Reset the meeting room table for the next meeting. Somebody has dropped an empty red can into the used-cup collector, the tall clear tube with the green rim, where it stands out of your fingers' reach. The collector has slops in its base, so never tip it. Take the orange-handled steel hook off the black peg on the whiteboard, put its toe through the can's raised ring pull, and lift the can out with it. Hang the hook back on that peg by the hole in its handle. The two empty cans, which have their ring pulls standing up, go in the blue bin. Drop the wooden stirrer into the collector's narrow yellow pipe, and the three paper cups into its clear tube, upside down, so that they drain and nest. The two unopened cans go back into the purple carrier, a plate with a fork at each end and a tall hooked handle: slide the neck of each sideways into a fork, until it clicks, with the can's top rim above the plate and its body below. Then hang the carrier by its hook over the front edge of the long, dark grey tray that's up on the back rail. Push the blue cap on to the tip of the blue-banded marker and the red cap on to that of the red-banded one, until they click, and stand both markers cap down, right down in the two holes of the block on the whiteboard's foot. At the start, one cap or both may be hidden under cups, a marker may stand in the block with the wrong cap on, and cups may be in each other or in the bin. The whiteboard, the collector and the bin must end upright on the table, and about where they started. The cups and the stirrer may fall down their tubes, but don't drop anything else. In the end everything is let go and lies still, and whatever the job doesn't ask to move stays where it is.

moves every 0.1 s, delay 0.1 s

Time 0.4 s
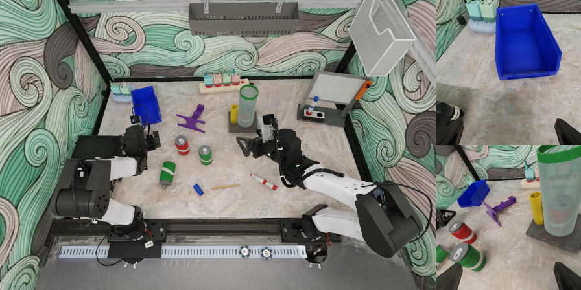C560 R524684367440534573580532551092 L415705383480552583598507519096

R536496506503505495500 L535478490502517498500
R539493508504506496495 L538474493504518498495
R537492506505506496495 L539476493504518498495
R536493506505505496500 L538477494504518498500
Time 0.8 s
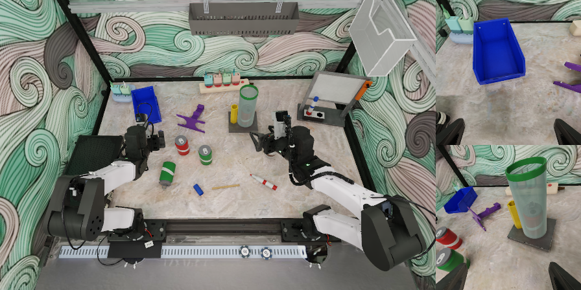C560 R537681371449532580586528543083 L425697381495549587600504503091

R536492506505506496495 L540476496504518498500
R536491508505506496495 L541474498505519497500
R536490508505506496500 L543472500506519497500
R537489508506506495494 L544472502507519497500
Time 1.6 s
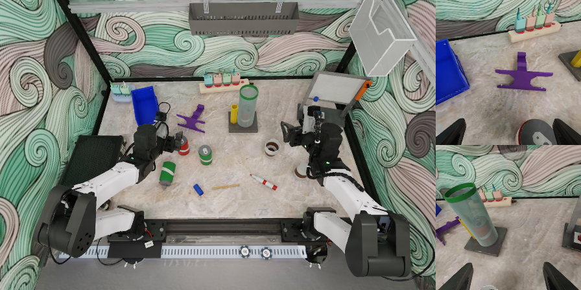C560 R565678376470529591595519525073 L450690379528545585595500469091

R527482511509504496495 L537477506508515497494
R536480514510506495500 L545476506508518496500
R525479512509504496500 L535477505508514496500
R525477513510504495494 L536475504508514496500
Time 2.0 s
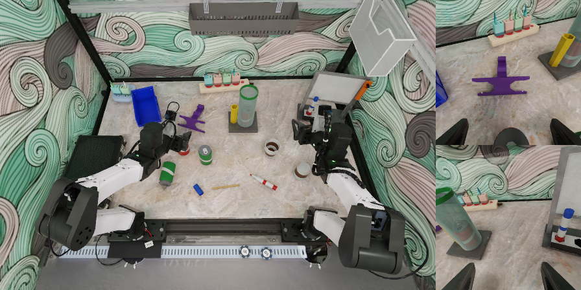C560 R576678378479528594597516517069 L460689379540544581590499456086

R528477513511504495494 L539474504509515496500
R538478515511507494500 L546474504509518495500
R528480512510505495500 L534477504508514496500
R526479512510504494495 L535476504508514496500
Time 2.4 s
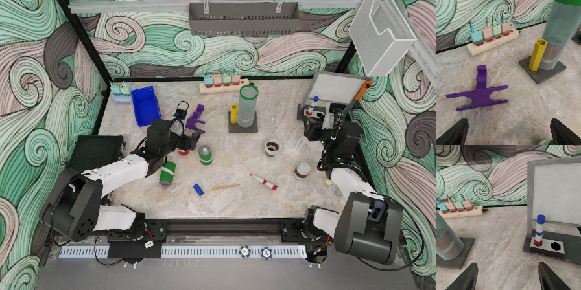C560 R586677381488525596599513509063 L470687379551541575583498444086

R530478513511505494495 L539475503509516495500
R539480515511507494500 L547474503509519495500
R543482515510509493495 L547475503509519495494
R542482515510508493495 L546475504508518495494
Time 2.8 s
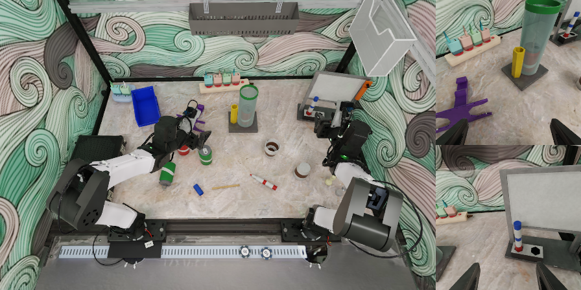C560 R597677384497522598600510501056 L481685380563539568574498433083

R542481514511508492500 L545475504508517495500
R543482514511508492495 L533478502507512495500
R542483514510508492495 L520481501507508496500
R539482514510508493500 L510483500506505497500
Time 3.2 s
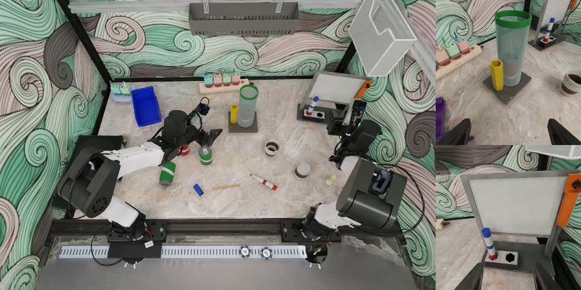C560 R611678387508518598599506491049 L491683380571536561566497425080

R529481511509506493500 L507484502506503497500
R525484509507505494494 L507485502505503497500
R523488508506504495494 L507485502505503497500
R523490508505504496500 L506486502505502497500
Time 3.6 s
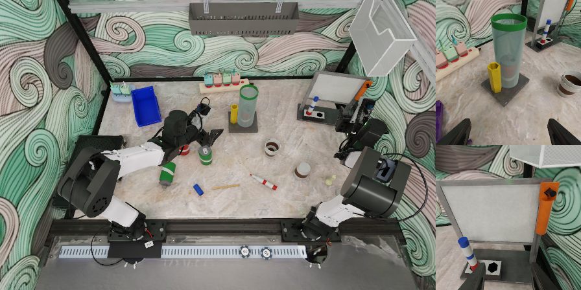C560 R619677390513514598599504486044 L492681380572534560565498424080

R520492507504504496500 L504490502504502498500
R516491506504503496500 L502495501
R514490506504503496500
R514491505504503496500
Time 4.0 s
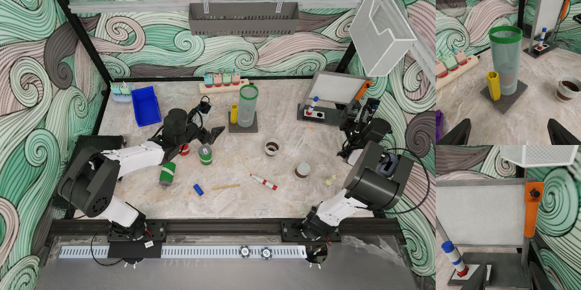C560 R623679391516513598599503483044 L493678381574530560563500422080

R514492505503503497500
R514492505503503497500 L499502500
R513491505503503497500
R510491504503502497500
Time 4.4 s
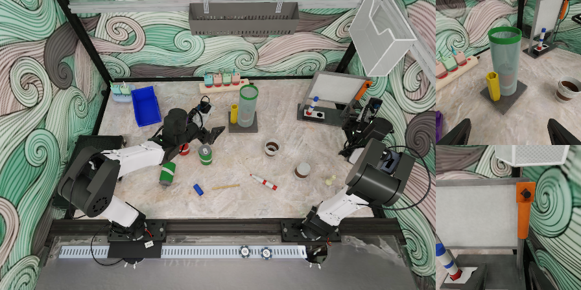C560 R626679392518513597598503481044 L493678381574530560563500422080

R507491503503502497500
R506491503503501497500
R505491503503501497500
R505491503503501497500
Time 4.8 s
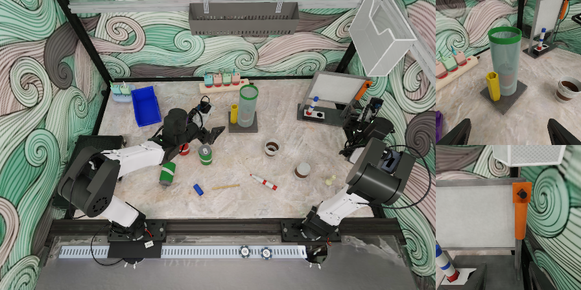C560 R627679392519513597598503481044 L493678381574530560563500422080

R504492502503501497500
R503495501
R502498501
hold
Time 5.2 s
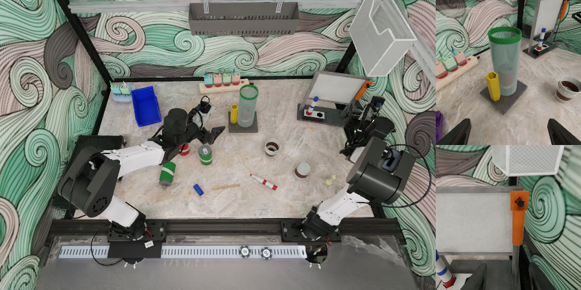C560 R628677393520510598598501480044 L493678381574530560563500422080

hold
hold
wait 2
R506502507
R512503515499499501500
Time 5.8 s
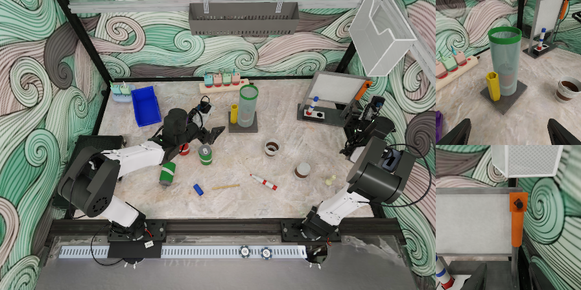C560 R628677393520509598598501480044 L493678381574530560563500422080

R515503523
R513503525
R509505523498499502500
R504508514497499503500
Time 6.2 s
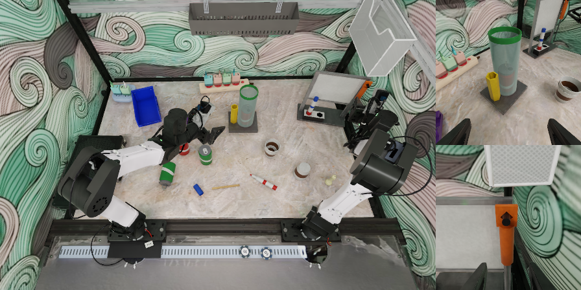C560 R634676400521507598598500479044 L493678381574530560563500422080

R500509512497499503500
R497509512497499503500
R497509514497499502500
R496509513497499502500
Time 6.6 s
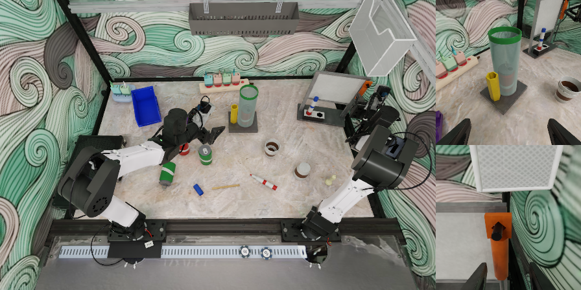C560 R636676404521507598598500479044 L493678381574530560563500422080

R496509511497499502500
R497508511497499502500
R496508511497498502500
R496508510497498502500
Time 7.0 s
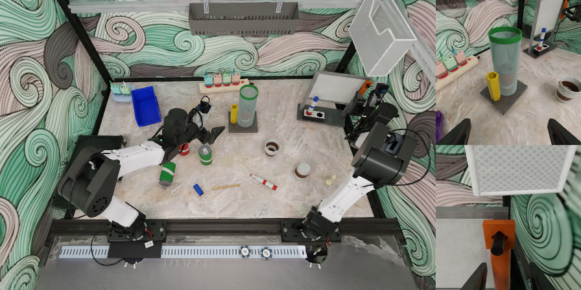C560 R636676408520507598598499480044 L493678381574530560563500422080

R495509507497498503500
R495509505497499503500
R494509503497499503500
R494509503497499502500
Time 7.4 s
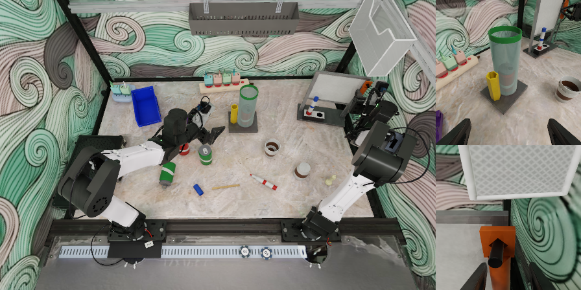C560 R637676409520507598598499480044 L493678381574531560563500422080

R494509503497499502500
R495509502497499502500
R496508502497499502500
R498506501
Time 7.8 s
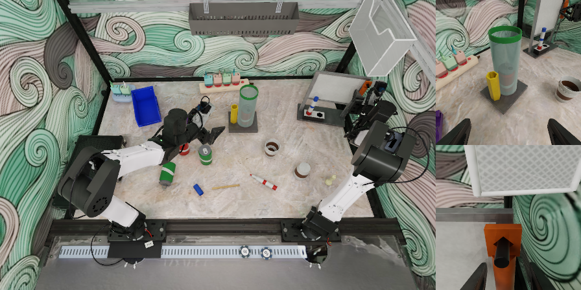C560 R636677410519509598598500480044 L493678381574531560563500422080

R499503500
hold
hold
hold
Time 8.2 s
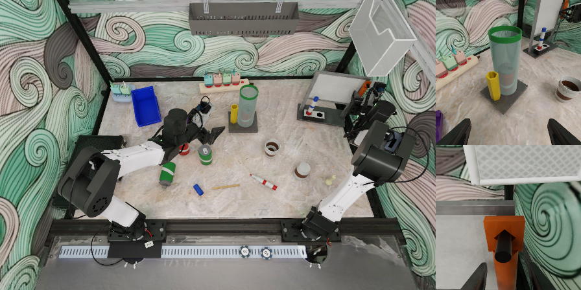C560 R635678410519511598598501481044 L493678381574531560563500422080

hold
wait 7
R500499500501500500460
R500499500501500500460
R500498500501500500479
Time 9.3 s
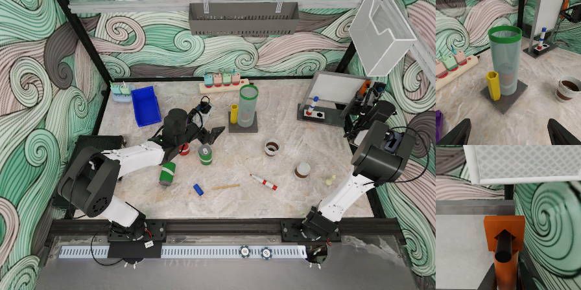C560 R635678410519511598598501481018 L493678381574531560563500422080

R500499500501500500483
R500499500501500500483
R500499500501500500483
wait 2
R500498497
R501497493
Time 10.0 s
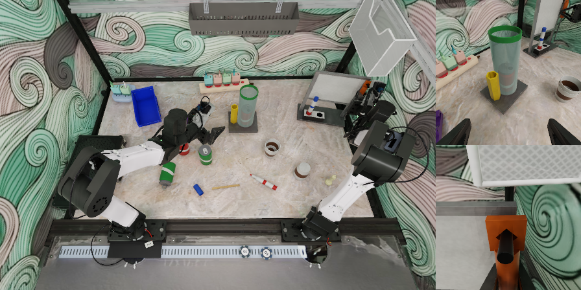C560 R635678410519510598598500481018 L493679381574531560563500422080

R499498488
R498497482
R495495479
R494495477
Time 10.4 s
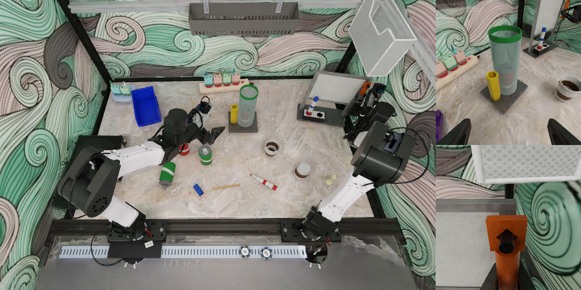C560 R634678407519510598598501480018 L493679381574531560563500422080

R494499473498499501490
R494502469497500502490
R482496472497497502490
R469488479497495502490
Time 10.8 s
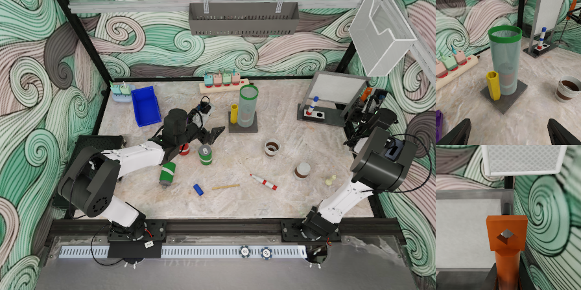C560 R633679399520512597598502480018 L493679381574531560563500422080

R471487487497495501490
R466485495498493501490
R463489499496493502490
R461492500495493502490
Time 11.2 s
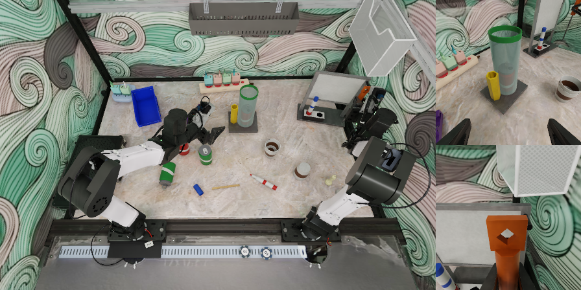C560 R624671398514510598599501485018 L493679381574531560563500422080

R459488499496493502490
R461487499496494501490
R464488499496495502490
R464487499496495501490
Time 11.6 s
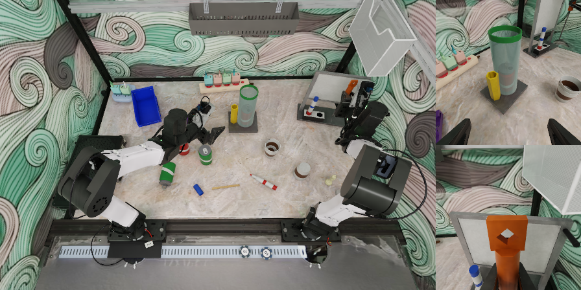C560 R609665399504511599600501496018 L493679381574531560563500422080

R465483500496495501490
R467479501497495501490
R467475502499495500490
R466476501499495500490
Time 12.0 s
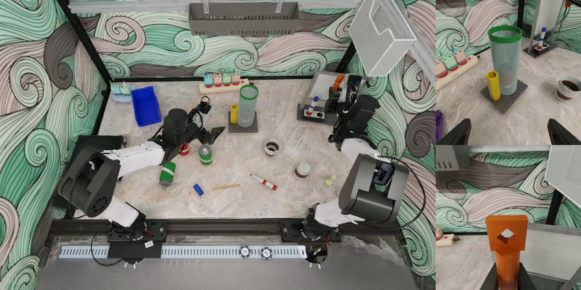C560 R597660401496512599600501504018 L493679381574531560563500422080

R466478501498495501490
R466477501498495501490
R467475501498496501490
R467476500499496500490
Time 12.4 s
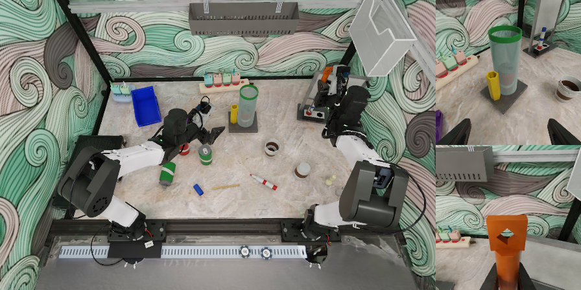C560 R585653403488512598599501512018 L493679381574531560563500422080

R466476500499495500490
R467476499498495500490
R468475500498495500490
R467475500499495500490
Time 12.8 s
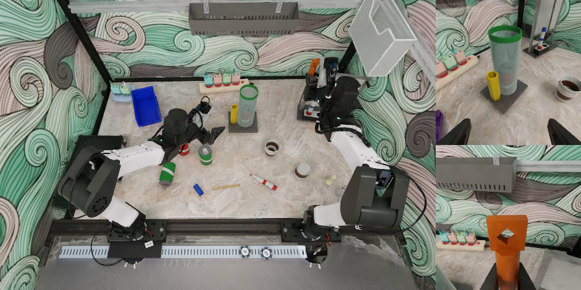C560 R574647405481512597598501519018 L493679381574531560563500422080

R466476500499495500490
R467479500498495500490
R467481501497495501490
R467483503496495500490
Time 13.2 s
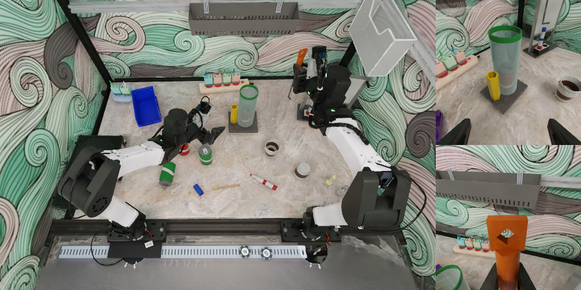C560 R559636406472510595596500529018 L493679381574531560563500422080

R468487504495496500490
R461483505496494500490
R456477505497493500490
R456476505499493500490
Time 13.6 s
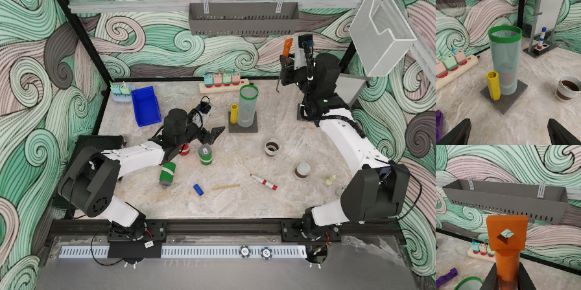C560 R545629408463510592593500537018 L493679381574531560563500422080

R461479504500494501490
R466484504500495501490
R479492504498497500490
R477500505500497500490
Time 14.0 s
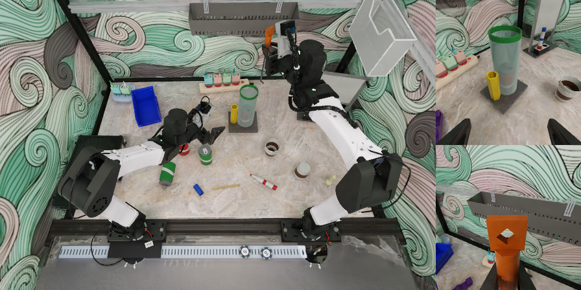C560 R531621410455506589589499545018 L493679381574531560563500422080

R472506506501496501490
R472507506502496501490
R481517508502498501490
R494523509
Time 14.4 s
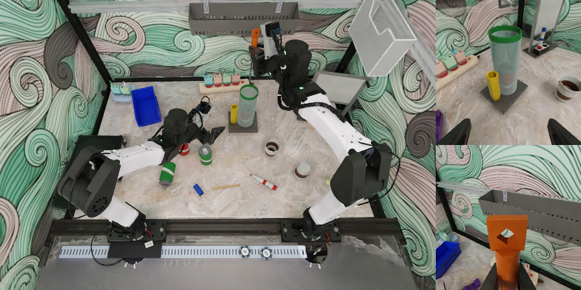C560 R523626412450508587587500550018 L493679381574531560563500422080

R501524508502502501490
R502533509
R503537509
R504530507
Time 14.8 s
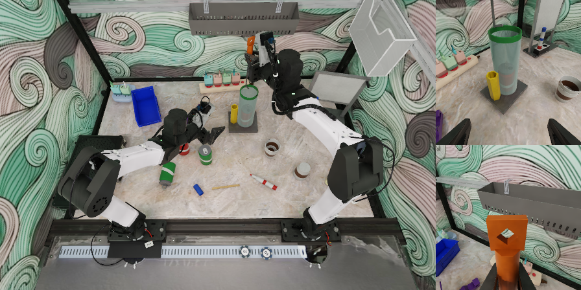C560 R521637414450507586587500550018 L493679381574531560563500422080

R504529506501501501490
R503525504501501501490
R503518502
R503520502
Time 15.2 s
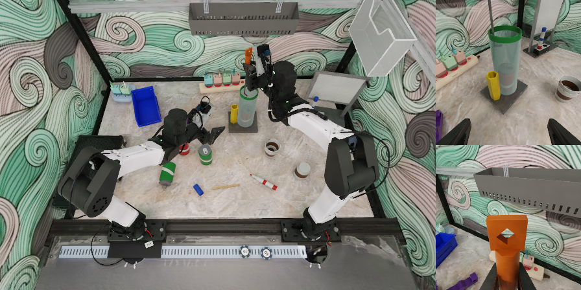C560 R521646415450508586587500550018 L493679381574531560563500422080

R504519501
R504519501
R503518501500501500490
R504515501499501500490
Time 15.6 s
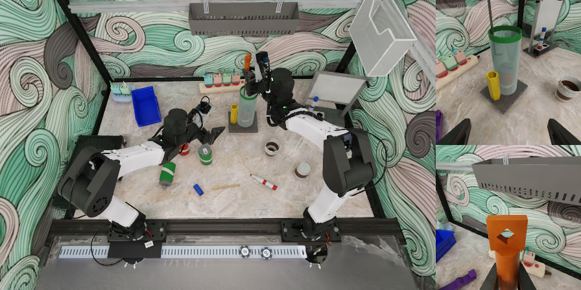C560 R521652415450508586587500550018 L493679381574531560563500422080

R504513501
R505513500
R504514500498501500490
R504515500
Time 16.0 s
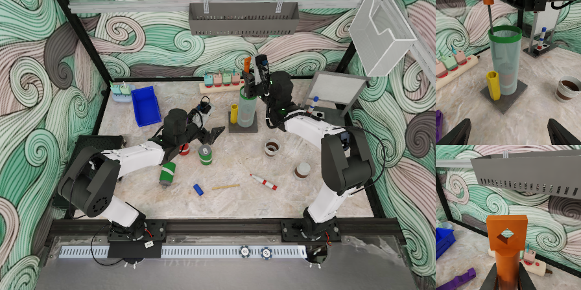C560 R521655415450508586587500550018 L493679381574531560563500422080

R504515501
R505513501498501499490
R504511501
R504507500
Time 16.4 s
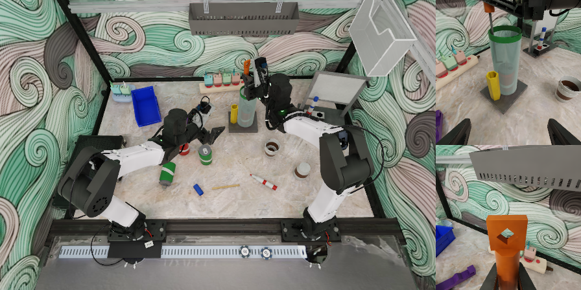C560 R521657415450509586587500550018 L493679381574531560563500422080

R504507500
R504507500
R504506500
R503506500
R503504500
R503502500
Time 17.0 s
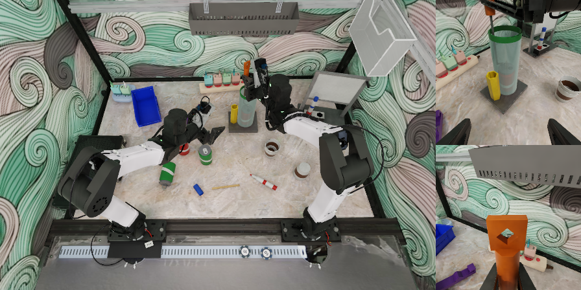C560 R521658415451510586587500550018 L493679381574531560563500422080

R502501500
hold
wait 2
R502502499501499501490
R503503499501497502490
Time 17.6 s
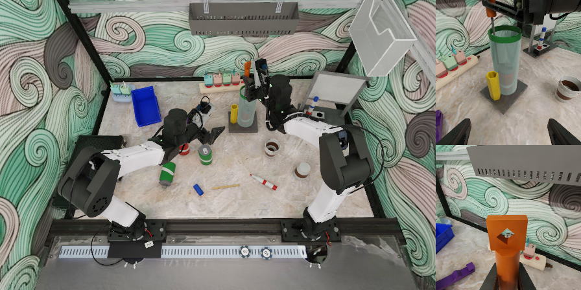C560 R522659415451511586587500549018 L493679381574531560563500422080

R503502499501497502490
R500499499502497502490
R497498496502497501490
R497499495501497501490
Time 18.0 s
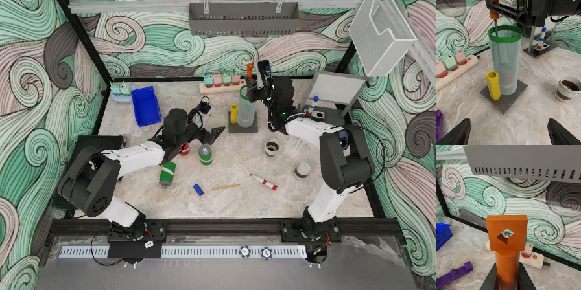C560 R524660415451510587587500549018 L493679381574531560563500422080

R498498493
R500497492
R501496490
R502496488
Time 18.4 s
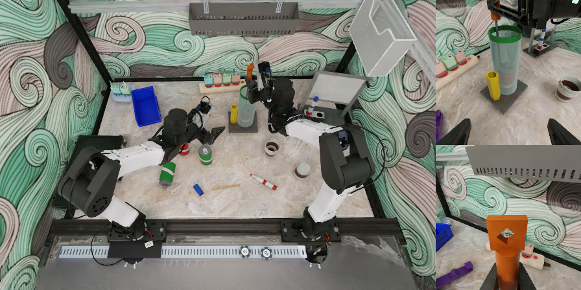C560 R524660414450508586587500550018 L493679381574531560563500422080

R502495487
R502496488497498500490
R501496490497498500490
R501496492496498499490
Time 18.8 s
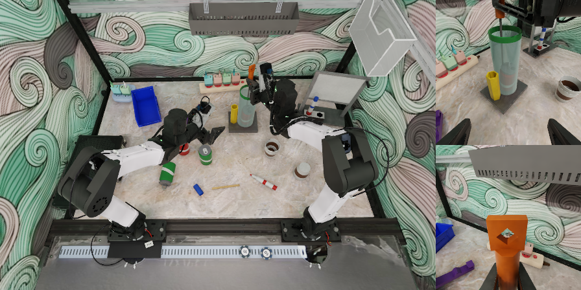C560 R525659412450508586587500550018 L493679381574531560563500422080

R500493493496498499490
R499490494496498499490
R497482495497498500490
R497473496499498500490
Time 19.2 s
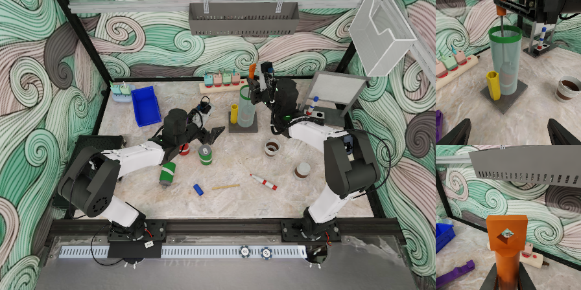C560 R525658412450509586587500550018 L493679381574531560563500422080

R497475496
R497479495
R497484495
R497485496
